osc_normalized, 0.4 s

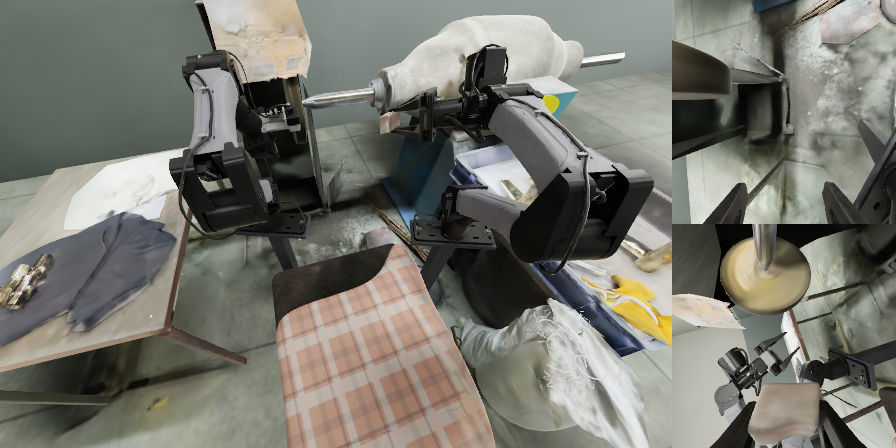R 148 -76 258, 27 92 -27, -24 -20 -95, 45. L 132 241 188, 45 -20 -87, -87 -30 -38, 56. Camera -415 -9 559, 62 11 -78, 11 -99 -5

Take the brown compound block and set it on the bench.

[-0.151, 0.193, 0.149, 0.159, -0.112, 0.303, 1.00, -0.048, -0.358, 0.016, -0.364, 0.116, -0.191, -0.97]
